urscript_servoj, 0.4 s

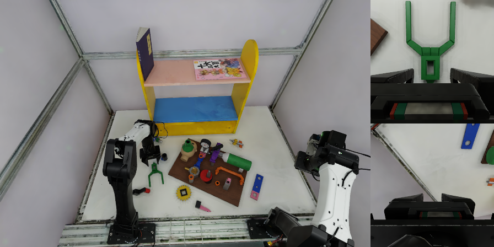R joints -32 61 68 -73 0 -4, 189 -425 220, 36 -23 -91, 48 87 -3, 32. L joints -9 119 89 -76 5 -20, 314 237 49, -27 -4 -96, -20 98 1, 49. Camera -118 62 877, 65 -1 -76, -3 -100 -2
servoj([-0.5511, 1.0585, 1.1949, -1.2734, 0.0055, -0.0700]) # right
rq_move(166) # right
servoj([-0.1581, 2.0833, 1.5477, -1.3182, 0.0923, -0.3451]) # left
rq_move(121) # left

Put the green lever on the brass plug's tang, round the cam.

rq_move(167) # right
servoj([-0.1591, 2.0723, 1.4863, -1.2387, 0.0997, -0.3473]) # left
rq_move(124) # left
